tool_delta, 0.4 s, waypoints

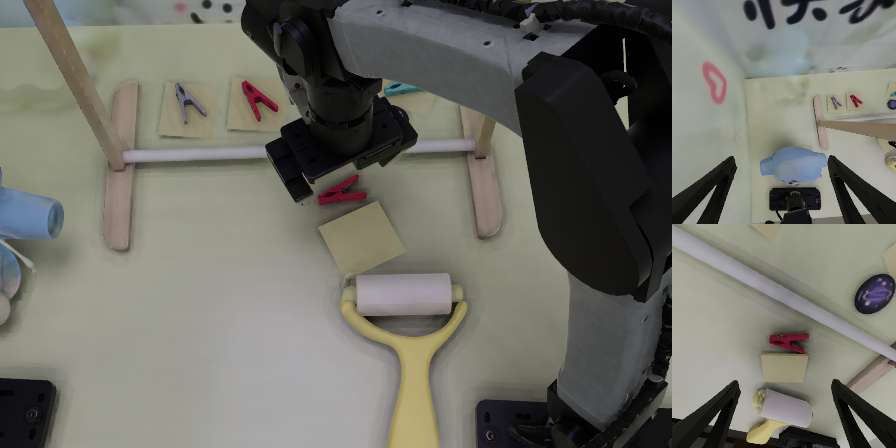R -1 627 351, 1 100 0, 88 0 48, 93. L -420 381 394, 2 87 49, 100 1 -5, 93. Camera 703, -1 90 43, 100 1 0

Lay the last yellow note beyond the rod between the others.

R466499537501494507501 L500500500
